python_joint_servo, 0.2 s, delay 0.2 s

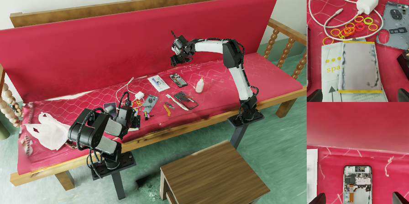R joints 24 127 110 -41 12 17, 521 -198 123, 56 3 -83, 7 -100 1, 77. L joints -43 64 4 25 -13 -9, 228 240 46, 74 -38 -55, -46 -89 0, 87. Camera -549 413 925, 67 -27 -69, -38 -93 0
right.servo_j([0.427, 2.212, 1.919, -0.712, 0.202, 0.295])
right.gripper.move(0.077)
left.servo_j([-0.754, 1.118, 0.078, 0.434, -0.231, -0.156])
left.gripper.move(0.087)

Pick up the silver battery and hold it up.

left.servo_j([-0.731, 1.287, 0.119, 0.565, -0.208, -0.142])
